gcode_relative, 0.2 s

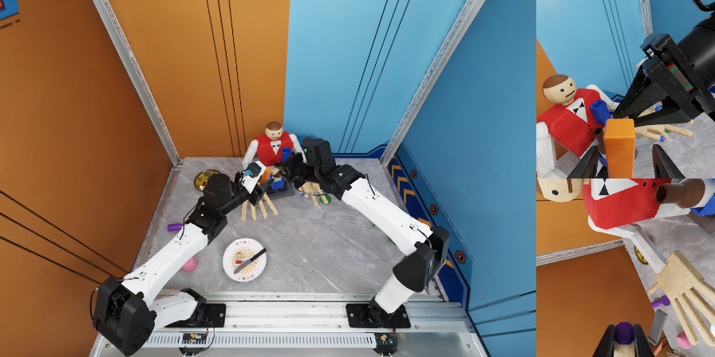R 389 20 328, 59 64 -50, -39 -31 -87, 17. L 340 67 345, 70 -71 -8, -71 -66 -24, 46. Camera -123 55 885, 64 1 -77, 0 -100 -1

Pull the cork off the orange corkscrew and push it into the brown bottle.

T1 G91 G1 X0.0 Y0.0 Z0.0 A0.0 B0.0 C0.0 S0.2
T2 G91 G1 X0.1 Y0.0 Z0.4 A0.0 B0.0 C0.0 S45.8
